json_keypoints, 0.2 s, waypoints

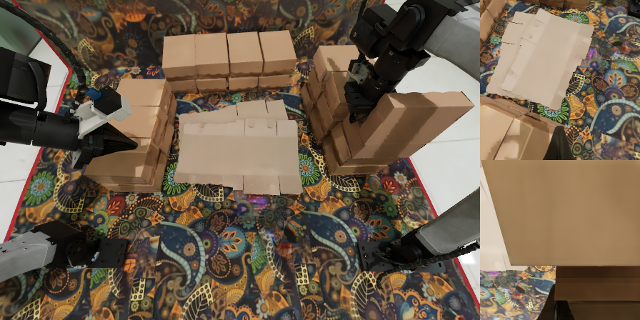R 302 -273 190, -1 0 -100, 3 -100 0, 2. L 189 229 243, 22 -65 -73, -94 -34 2, 0. Camera -33 1 617, 45 1 -89, 1 -100 -1
{"right": {"points": [302.7, -272.9, 309.9, 301.5, -262.1, 189.9, 302.0, -283.8, 189.9]}, "left": {"points": [162.8, 307.0, 330.7, 179.5, 225.6, 243.5, 198.3, 232.3, 243.1]}}

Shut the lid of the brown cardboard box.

{"right": {"points": [303.8, -272.6, 302.1, 301.7, -262.9, 182.0, 302.4, -282.9, 182.1]}, "left": {"points": [162.9, 307.0, 330.7, 179.4, 225.6, 243.6, 198.3, 232.3, 243.1]}}
